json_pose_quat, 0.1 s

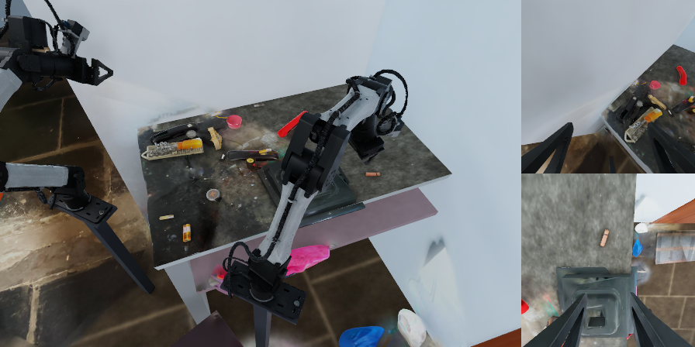R 435 -428 148, 19 -18 -97, -71 -70 -1, 56. L 277 350 313, 84 -2 -54, -1 -100 2, 94. Camera -246 -417 806, 58 27 -77, 42 -91 0
{"right": {"position": [0.435, -0.428, 0.148], "rotation": [0.045, 0.914, -0.385, 0.122], "gripper": 0.056}, "left": {"position": [0.277, 0.350, 0.313], "rotation": [0.012, 0.878, 0.000, 0.478], "gripper": 0.094}}

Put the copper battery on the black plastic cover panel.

{"right": {"position": [0.487, -0.454, 0.106], "rotation": [0.078, 0.840, -0.520, 0.132], "gripper": 0.045}}
